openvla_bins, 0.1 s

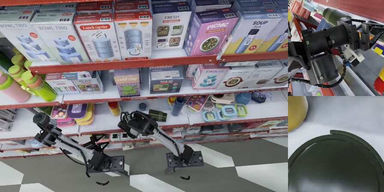R -118 202 1231, -17 -24 96, 96 -25 11, 92. L -262 292 1050, 86 -34 39, -49 -33 81, 93. Camera 1181, -2 -50 -87

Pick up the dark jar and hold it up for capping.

129 131 121 123 125 132 255 128 128 128 128 128 128 255
